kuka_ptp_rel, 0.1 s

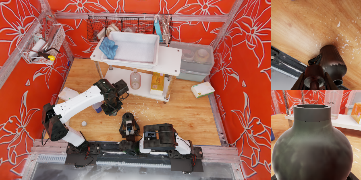R joints 91 124 39 60 80 24, 159 40 50, 98 18 -7, 18 -98 1, 75. L joints -48 86 79 -83 0 -87, 172 122 164, -1 -1 -100, 64 -77 0, 32. Camera -173 -21 932, 55 3 -84, 5 -100 0

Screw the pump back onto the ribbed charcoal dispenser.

R: GRIP(33.5)
L: PTP_REL {A1 -2.25, A2 2.48, A3 2.31, A4 0.14, A5 -0.04, A6 -1.96}
L: GRIP(0.0)
